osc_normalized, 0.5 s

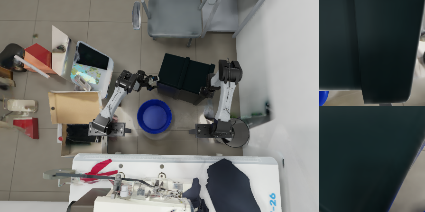R -392 -33 378, -21 81 -54, 97 25 0, 67. L -276 338 436, 5 1 -100, 30 95 2, 0. Camera 18 -6 1705, -16 0 -99, -2 100 0

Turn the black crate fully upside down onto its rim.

[0.011, 0.016, 0.004, 0.002, 0.007, -0.007, -0.46, -0.008, 0.002, 0.003, 0.000, 0.000, 0.000, 1.00]
